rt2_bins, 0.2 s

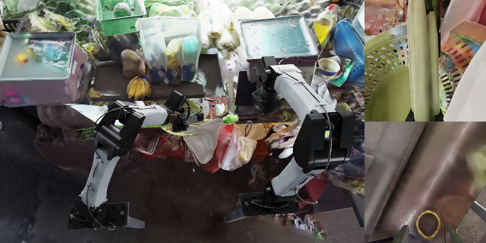R 337 -341 19, 11 -23 -97, -90 -43 0, 40. L 379 -39 -151, 20 -46 -87, -97 1 -23, 17. Camera -83 10 751, 47 -3 -88, -7 -100 -1

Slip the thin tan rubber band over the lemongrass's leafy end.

0 126 128 125 128 128 128 158 128 128 128 128 128 128 255
